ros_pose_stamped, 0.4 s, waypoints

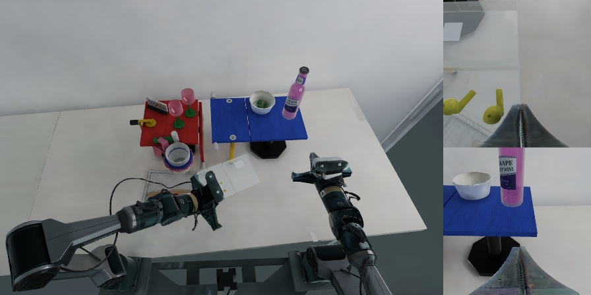R 262 -290 250, 96 2 -27, 4 -100 4, 0. L 174 -5 167, 37 -60 -71, -91 -38 -14, 2. Camera -123 11 916, 54 -3 -84, -4 -100 1
right_pose: {position: {x: 0.2625, y: -0.2898, z: 0.2498}, orientation: {x: 0.796, y: 0.027, z: 0.604, w: 0.005}}
right_gripper: {position: 0.0000}
left_pose: {position: {x: 0.1744, y: -0.0050, z: 0.1672}, orientation: {x: 0.754, y: -0.534, z: 0.351, w: 0.152}}
left_gripper: {position: 0.0021}

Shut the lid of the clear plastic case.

right_pose: {position: {x: 0.2868, y: -0.1670, z: 0.2484}, orientation: {x: 0.722, y: 0.231, z: 0.634, w: -0.153}}
left_pose: {position: {x: 0.2130, y: 0.0402, z: 0.2657}, orientation: {x: 0.770, y: -0.504, z: 0.349, w: 0.180}}
left_gripper: {position: 0.0000}
